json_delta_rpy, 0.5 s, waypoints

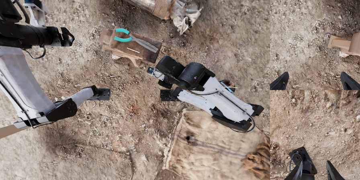R 105 -156 189, 6 8 -99, 93 -36 3, 45. L 272 350 304, 45 1 -89, 2 -100 0, 94. Camera 47 7 718, -3 0 -100, 2 -100 0

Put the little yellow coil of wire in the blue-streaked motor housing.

{"right": {"position": {"x": -193.9, "y": 64.1, "z": -47.3}, "rotation": {"roll": 1.0, "pitch": 5.8, "yaw": 10.7}}, "left": {"position": {"x": 0.0, "y": 0.0, "z": 0.1}}}
